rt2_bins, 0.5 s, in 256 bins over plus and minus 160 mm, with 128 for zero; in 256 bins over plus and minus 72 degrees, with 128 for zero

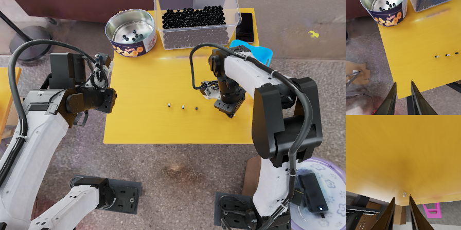R 323 -157 24, -21 -30 -93, 87 -50 -3, 25. L 292 238 151, 49 -9 -87, -18 -98 0, 26. Camera 55 -5 713, 32 8 -94, 12 -99 -4

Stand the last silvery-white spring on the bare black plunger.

0 128 129 122 124 131 129 182 128 128 128 128 128 128 184
